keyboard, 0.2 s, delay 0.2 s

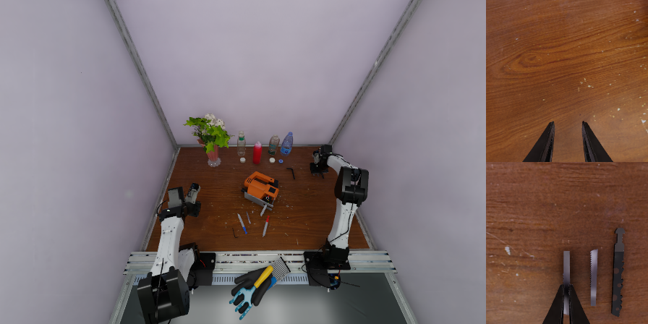R 475 869 627, 2 94 34, 100 -2 0, 6. L -233 783 353, 15 82 56, 97 0 -25, 29. Camera 895, 1 78 63, 100 -1 0

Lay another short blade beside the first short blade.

R> a1 x5
